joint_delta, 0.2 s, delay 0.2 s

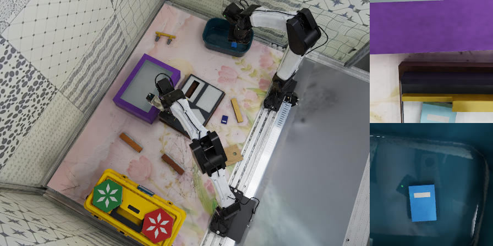R joints -20 93 61 -49 12 54, 281 -442 73, 6 -25 -97, -97 -25 0, 39. L joints -36 128 109 -61 -7 -30, 401 47 70, 18 -2 -98, -7 -100 1, 46. Camera 158 376 1189, 14 -28 -95, -89 -45 0

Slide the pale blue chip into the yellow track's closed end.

R500500500500500500501 L500509487514501505499
